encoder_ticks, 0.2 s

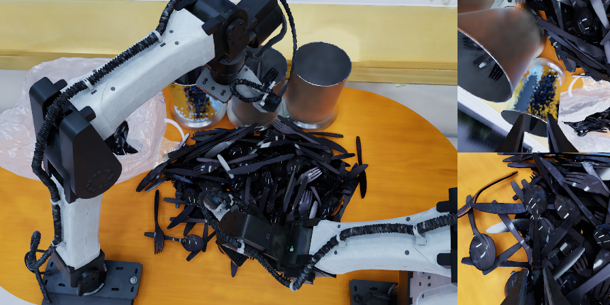R joints 79 93 38 4 17 20, 120 44 43, 40 53 -75, 80 -60 -1, 19. L joints -41 118 118 -77 -19 79, 370 62 199, 38 11 -92, -83 48 -29, 25. Camera -67 0 729, 46 7 -88, 8 -100 -3
2944,3105,2476,2096,2239,2276,19,1582,3388,3393,1172,1827,2948,25

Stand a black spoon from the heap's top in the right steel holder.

2943,3102,2472,2095,2232,2273,11,1618,3239,3229,1236,1912,2734,24
